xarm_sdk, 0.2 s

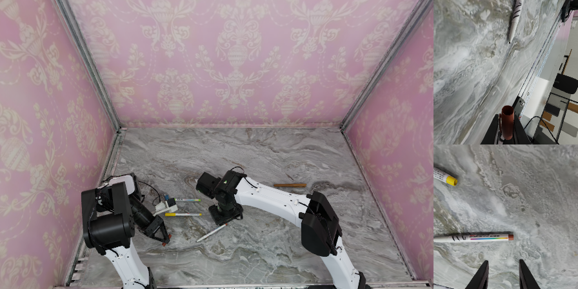R 235 61 62, 0 1 -100, 45 -89 -1, 31. L 168 266 59, -46 -63 -62, -38 -49 78, 13. Camera -93 111 891, 63 -3 -78, -2 -100 2
right.set_servo_cartesian([235.0, 61.4, 61.8, -179.3, -0.4, 27.0])
right.set_gripper_position(281)
left.set_servo_cartesian([168.3, 265.5, 58.6, 128.6, -0.7, -36.6])
left.set_gripper_position(121)

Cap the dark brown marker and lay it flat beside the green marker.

right.set_servo_cartesian([227.6, 74.9, 67.0, -179.7, -0.6, 30.5])
right.set_gripper_position(276)
left.set_servo_cartesian([163.3, 262.1, 70.4, 125.9, 0.1, -36.5])
left.set_gripper_position(54)
